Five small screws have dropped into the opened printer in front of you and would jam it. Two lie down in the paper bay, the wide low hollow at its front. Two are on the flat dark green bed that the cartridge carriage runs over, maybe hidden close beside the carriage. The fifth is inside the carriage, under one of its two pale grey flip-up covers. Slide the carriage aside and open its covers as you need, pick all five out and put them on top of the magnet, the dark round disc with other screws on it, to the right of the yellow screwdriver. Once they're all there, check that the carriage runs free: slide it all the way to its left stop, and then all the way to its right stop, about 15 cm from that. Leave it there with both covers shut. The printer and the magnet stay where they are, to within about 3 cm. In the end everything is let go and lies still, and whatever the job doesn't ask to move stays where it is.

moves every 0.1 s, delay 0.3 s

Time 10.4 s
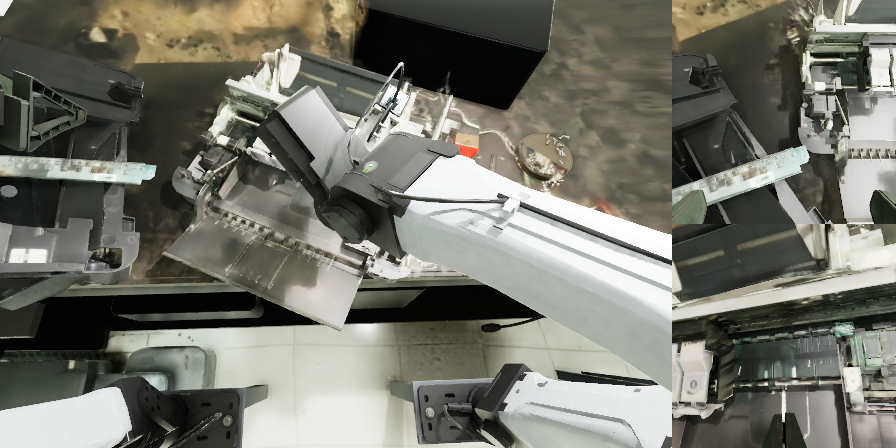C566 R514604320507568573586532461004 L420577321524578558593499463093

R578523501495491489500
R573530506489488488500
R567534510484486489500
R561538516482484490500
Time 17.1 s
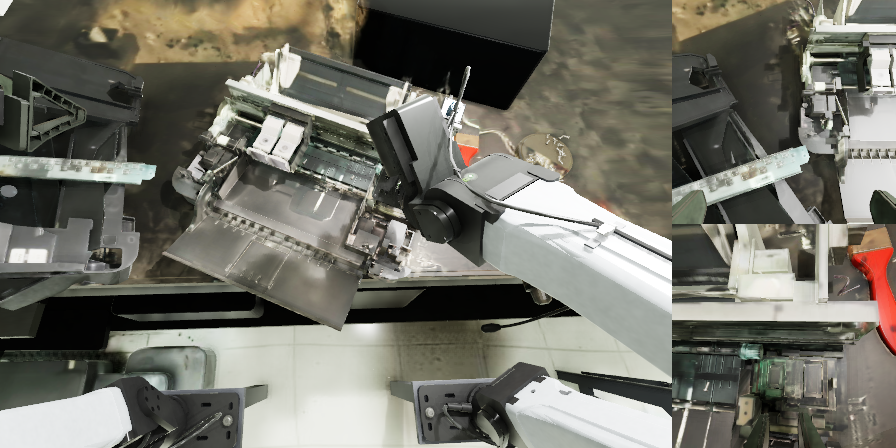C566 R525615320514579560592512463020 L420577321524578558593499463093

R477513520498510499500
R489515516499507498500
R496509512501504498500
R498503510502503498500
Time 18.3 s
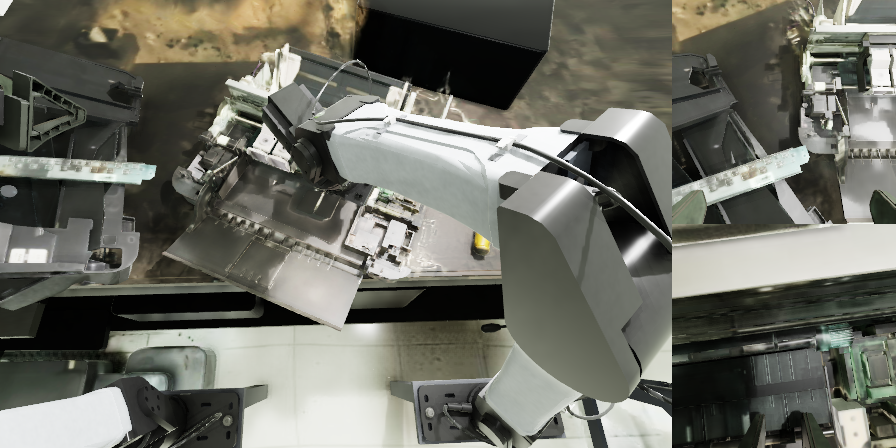C566 R511628328526585545586501449022 L420577321524578558593499463093

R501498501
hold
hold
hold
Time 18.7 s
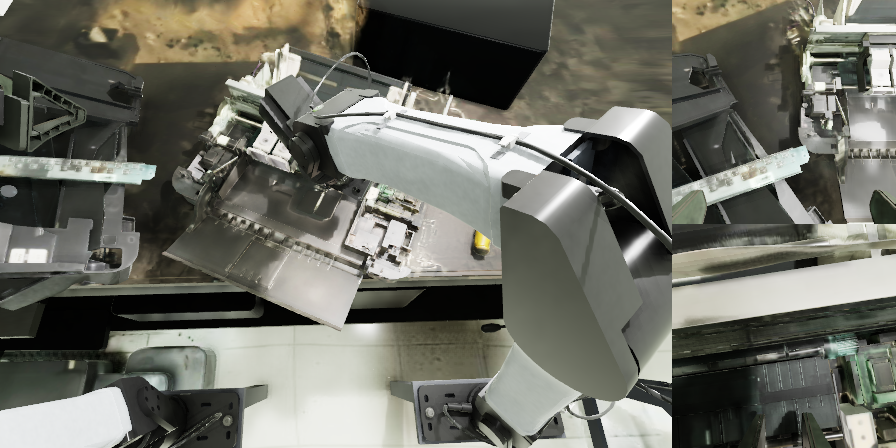C566 R510626330526584547586503448022 L420577321524578558593499463093

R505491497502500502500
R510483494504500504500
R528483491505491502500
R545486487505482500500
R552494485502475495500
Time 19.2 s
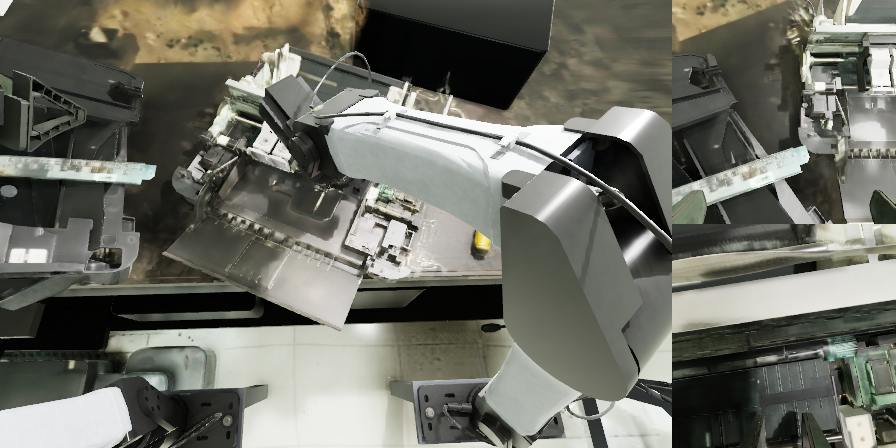C566 R511625330526583549585504448022 L420577321524578558593499463093

R548503482499472492500
R535510483496474492496
R527514483493478493500
R515515487493483496500
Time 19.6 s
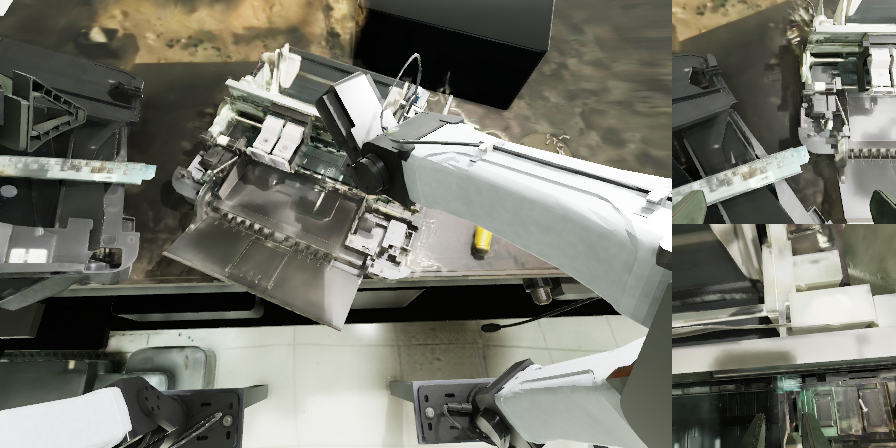C566 R527619329517577561591511460022 L420577321524578558593499463093

R507514489493488498500
R501510490495491499500
R499508491496493500500
R499507491497494500500
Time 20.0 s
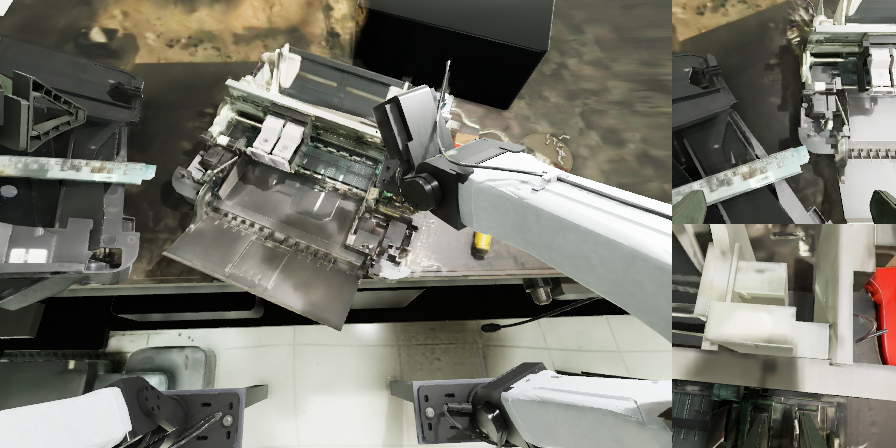C566 R535623327514579559596504472019 L420577321524578558593499463093

R499507491497495501500
R500507491497496501500
R500506491497496501500
R499504493498497501500
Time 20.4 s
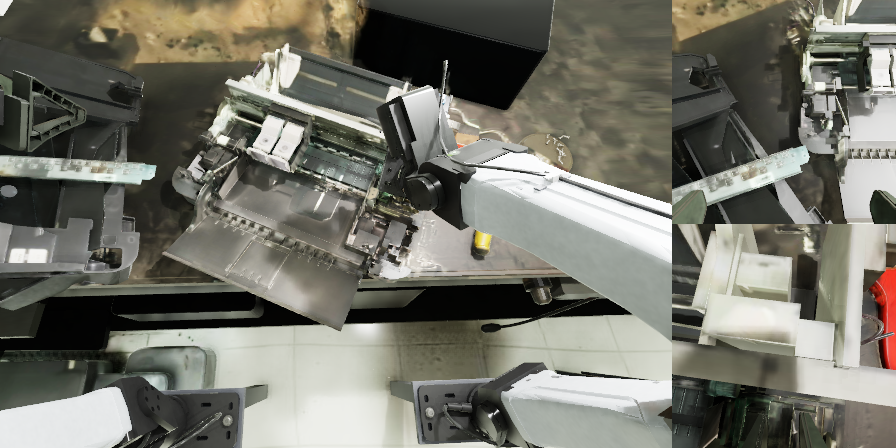C566 R535623327514580559597502475019 L420577321524578558593499463093

R499500497
hold
hold
hold
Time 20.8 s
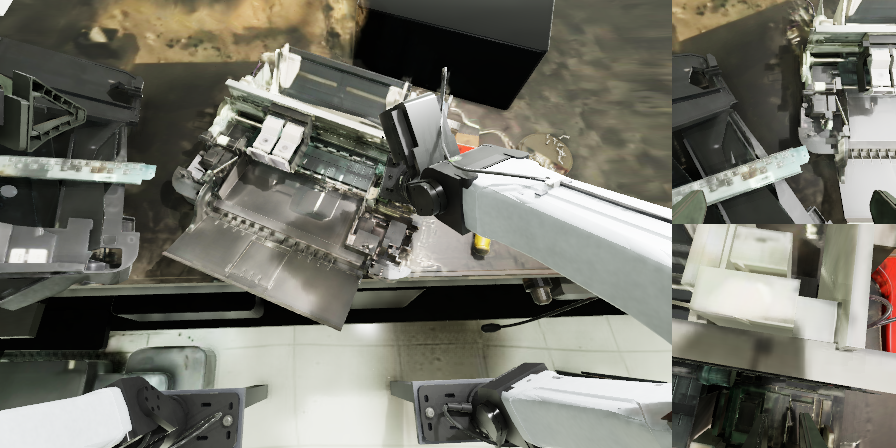C566 R535625325511581557597502477019 L420577321524578558593499463093

hold
hold
R502507500499500500500
R503513499498500499500
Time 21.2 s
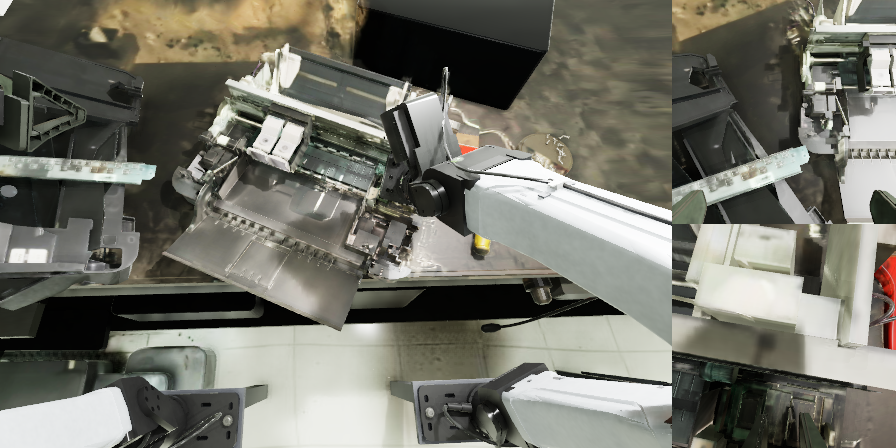C566 R534625325511581557597503478019 L420576321524578558593499463093

R503516499497500498500
R502516498496500498500
R502517498495500498500
R502517498495500498500
R501516498495500498500
